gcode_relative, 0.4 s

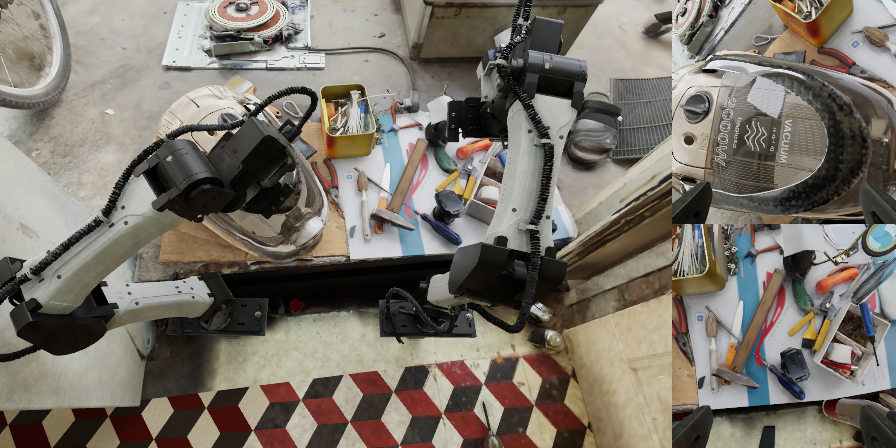R 275 -279 305, 45 -1 -89, 0 -100 1, 94. L 194 118 284, 69 -3 -73, -51 -73 -45, 94. Camera -196 -11 842, 46 -2 -89, 1 -100 2

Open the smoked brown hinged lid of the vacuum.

T2 G91 G1 X-36.4 Y-61.3 Z-19.4 A15.8 B-10.0 C-14.1 S94.0
